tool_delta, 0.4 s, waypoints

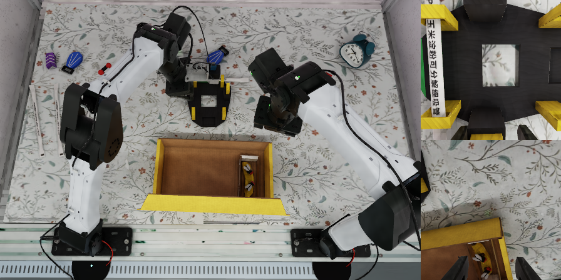R 158 722 277, 2 100 10, 97 0 -26, 47. L -50 819 418, 33 94 -3, -1 -3 -100, 41. Camera 867, 1 95 31, 100 -1 0

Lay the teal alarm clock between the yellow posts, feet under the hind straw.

R563516507498513511511 L503497481503501502499
